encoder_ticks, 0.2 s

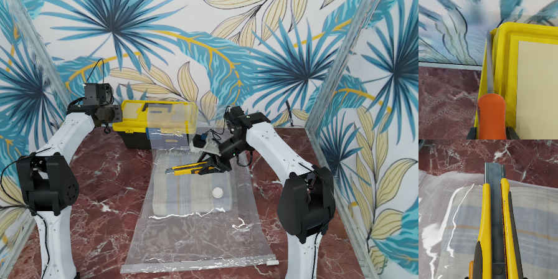R joints 19 115 108 -71 -49 -74, 351 -39 207, -15 76 -63, 98 18 -2, 35. L joints 2 130 123 -33 -3 -3, 626 323 190, 76 6 -65, 9 -100 1, 21. Camera -79 -59 798, 68 -1 -73, 0 -100 1
2262,3352,3280,1236,1491,1204,35,2071,3525,3448,1670,2017,2014,21

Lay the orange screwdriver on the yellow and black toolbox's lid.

2262,3343,3275,1239,1494,1207,0,2074,3521,3447,1661,2007,2011,0
